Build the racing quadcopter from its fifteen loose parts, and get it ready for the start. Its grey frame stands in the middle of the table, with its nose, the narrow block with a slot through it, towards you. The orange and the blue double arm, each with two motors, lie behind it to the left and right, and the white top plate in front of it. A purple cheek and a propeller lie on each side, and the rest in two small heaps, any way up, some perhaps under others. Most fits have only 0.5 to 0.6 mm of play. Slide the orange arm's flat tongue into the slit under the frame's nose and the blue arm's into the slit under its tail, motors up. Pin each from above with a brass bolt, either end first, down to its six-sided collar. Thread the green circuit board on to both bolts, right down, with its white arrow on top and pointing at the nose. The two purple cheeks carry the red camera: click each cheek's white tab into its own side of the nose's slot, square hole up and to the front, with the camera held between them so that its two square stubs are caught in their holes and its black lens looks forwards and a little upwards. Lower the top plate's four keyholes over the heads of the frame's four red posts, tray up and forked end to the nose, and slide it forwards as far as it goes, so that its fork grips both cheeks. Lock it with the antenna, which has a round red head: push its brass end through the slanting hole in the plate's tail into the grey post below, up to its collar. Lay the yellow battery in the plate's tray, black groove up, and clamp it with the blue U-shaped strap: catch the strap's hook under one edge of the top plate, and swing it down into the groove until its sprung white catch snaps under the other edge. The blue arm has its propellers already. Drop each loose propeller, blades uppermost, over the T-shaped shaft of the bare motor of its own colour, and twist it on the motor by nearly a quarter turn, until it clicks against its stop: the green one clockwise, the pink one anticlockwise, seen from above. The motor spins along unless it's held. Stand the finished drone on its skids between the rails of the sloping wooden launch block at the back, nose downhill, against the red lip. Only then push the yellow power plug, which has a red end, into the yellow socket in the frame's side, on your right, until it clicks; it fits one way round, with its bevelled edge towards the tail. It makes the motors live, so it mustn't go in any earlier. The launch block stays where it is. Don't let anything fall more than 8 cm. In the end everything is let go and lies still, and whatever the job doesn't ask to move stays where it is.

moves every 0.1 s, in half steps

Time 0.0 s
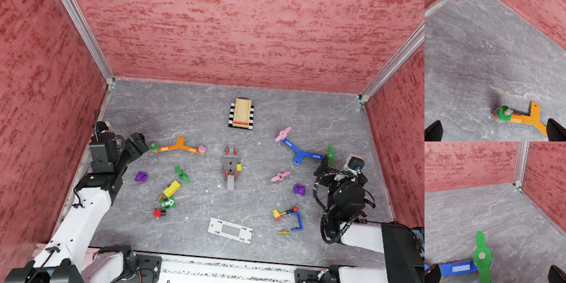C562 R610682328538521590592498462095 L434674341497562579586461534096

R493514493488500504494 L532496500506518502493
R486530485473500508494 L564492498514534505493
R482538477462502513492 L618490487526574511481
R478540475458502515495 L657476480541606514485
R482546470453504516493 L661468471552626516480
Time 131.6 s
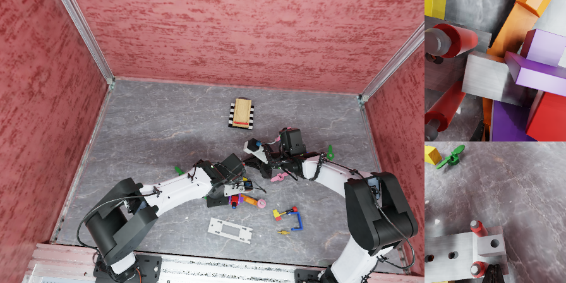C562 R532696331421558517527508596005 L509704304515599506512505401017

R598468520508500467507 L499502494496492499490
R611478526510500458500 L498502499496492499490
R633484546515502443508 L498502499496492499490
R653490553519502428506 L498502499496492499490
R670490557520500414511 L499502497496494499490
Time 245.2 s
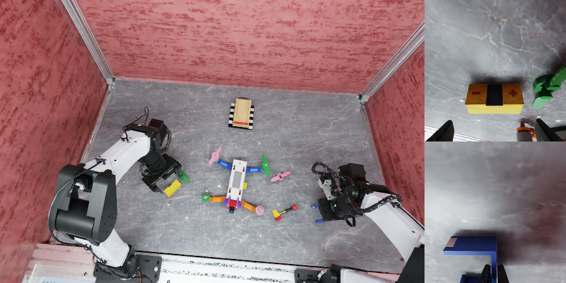C562 R598706289500600502600500509016 L466697312524594475569502572075

R498500499499500502517
hold
hold
hold
R499480494497498501500
R498460489494500501500
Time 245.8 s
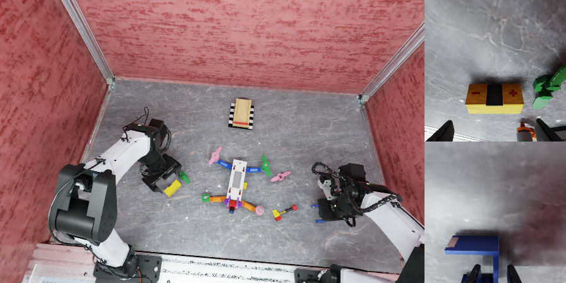C562 R598706288499600500600501510024 L466697312524594475569502572075

R499440494497514501500
R501424506504528498500
R466430496512548494513
R430444478516560491513
R388454461520550492522
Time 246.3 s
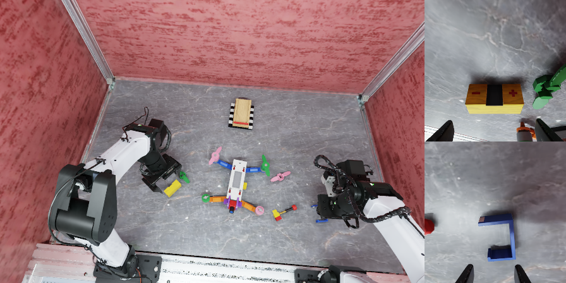C562 R590695288500600507600500495040 L466697312524594475569502572075

R372462453523540494516
R380468456519526496512
R391472464517514497500
R423478478514510497500
R442476492512506496500
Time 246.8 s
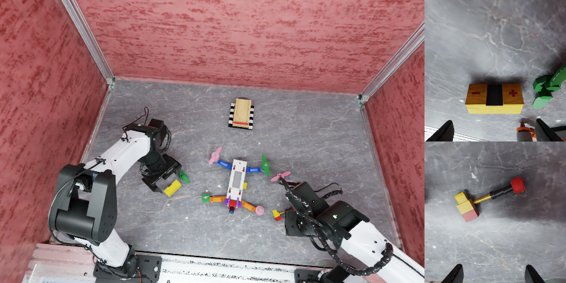C562 R565691277500599513600500497055 L466697312524594475569502572075

R473476508511510498500
R489478516511510498500
R499484516511510498500
R500484514509508497500
R500484514509506497500
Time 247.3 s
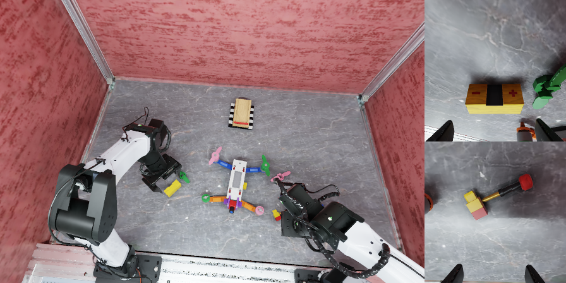C562 R563690277501599514600500494055 L466697312524594475569502572075

R498484513509504497500
R498486513508502498500
R500492507506502499500
R502496504
hold
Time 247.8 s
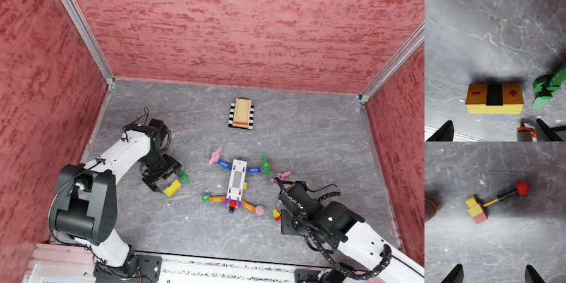C562 R563689279502598518600499492055 L466697312524594475569502572075

hold
hold
hold
R502504511498524506493
R505510521498550510493
R510520531493594514484
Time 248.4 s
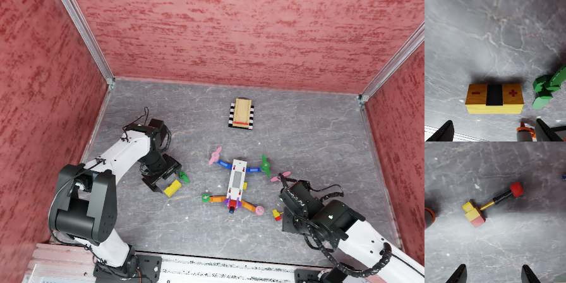C562 R564689281504598517598500479046 L466697312524594475569502572075

R510530538487628518488
R506532543485636519484
R504530544486634520490
R505528542489610516490
R505526538490588515495
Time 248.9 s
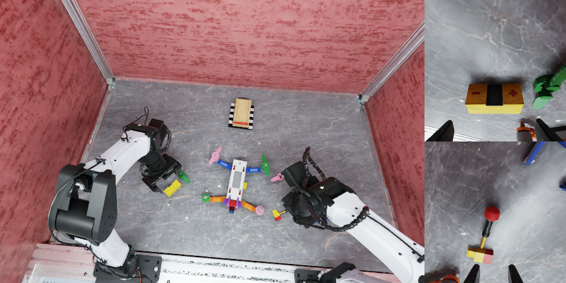C562 R568694290506600506557501418025 L466697312524594475569502572075

R508526530490562510500
R510526524492544509500
R506520512494526505500
R499514504494514505500
R496508499497508505500
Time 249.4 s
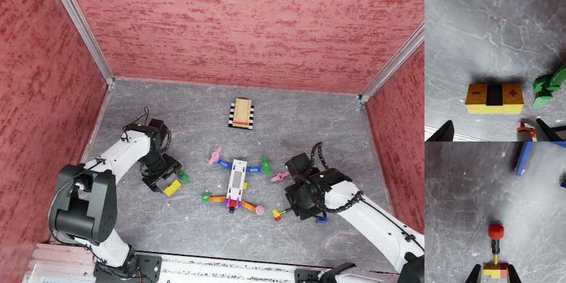C562 R570696294505600502537500407024 L466697312524594475569502572075

R497508498495506504500
R498510496495504504500
R498510496495502504500
R498508496495502504500
R499506497
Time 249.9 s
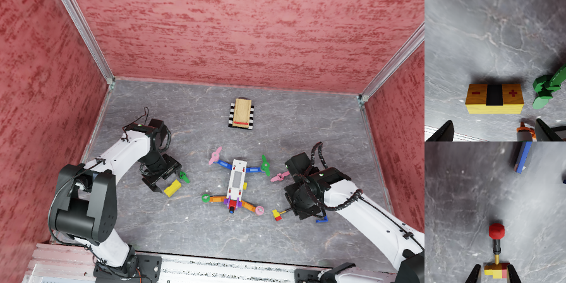C562 R570697294504600501535499406024 L466697312524594475569502572075

R499504497
hold
hold
hold
hold
R504514498
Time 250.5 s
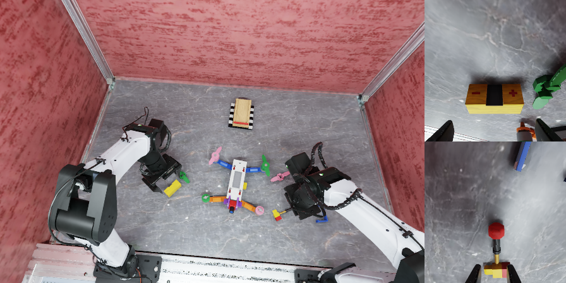C562 R570697294503600500535499406024 L466697312524594475569502572075

R504526498
R505534496
R505528493498502499500
R502516497
R501508498
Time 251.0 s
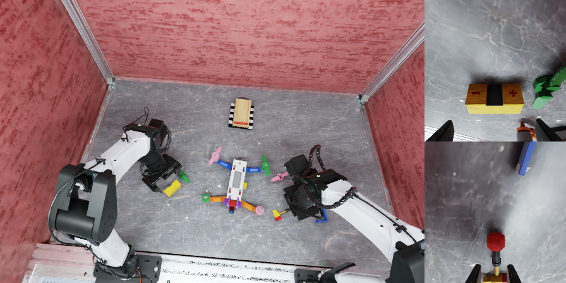C562 R570701294503600500534499406024 L466697312524594475569502572075

R501512498
R502518497500500500500
R501520498
R501520498
R502520497
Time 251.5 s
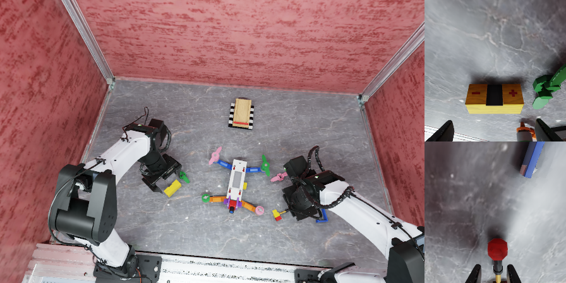C562 R570704294503600501534500406024 L466697312524594475569502572075

R502520494
R502514494
R501508496
R501504498
R501504496
